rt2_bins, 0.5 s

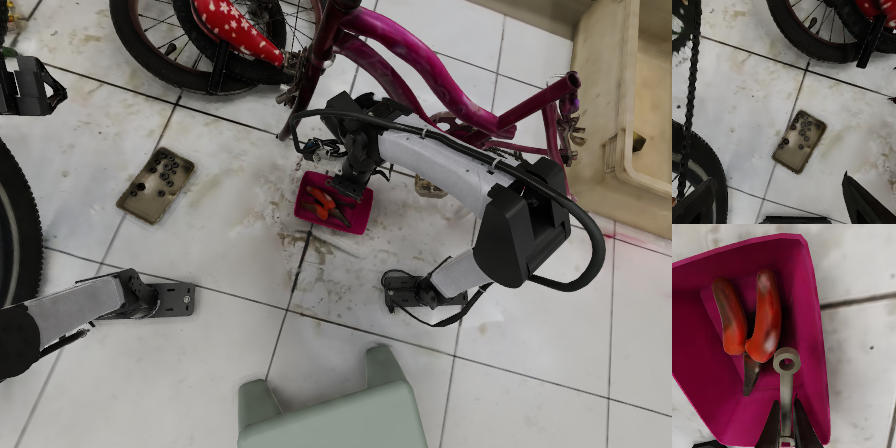R 230 -118 72, -8 7 -100, 88 -47 -10, 8. L 272 355 320, 48 0 -88, 1 -100 0, 92. Camera 3 0 721, 22 -14 -97, -3 -99 13

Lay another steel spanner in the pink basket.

0 128 128 111 128 128 128 255 128 128 128 128 128 128 0
